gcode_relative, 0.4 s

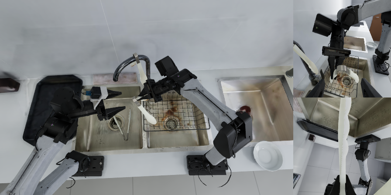R 273 22 228, -18 81 -56, -90 -37 -24, 8. L 224 90 326, 28 -95 -16, -96 -29 2, 60. Camera 10 -13 885, 37 0 -93, -1 -100 -1

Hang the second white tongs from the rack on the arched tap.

T1 G91 G1 X0.6 Y0.3 Z-4.7 A0.5 B0.6 C-0.3 S0.0
T2 G91 G1 X0.2 Y0.0 Z0.0 A0.1 B0.1 C0.0 S59.6
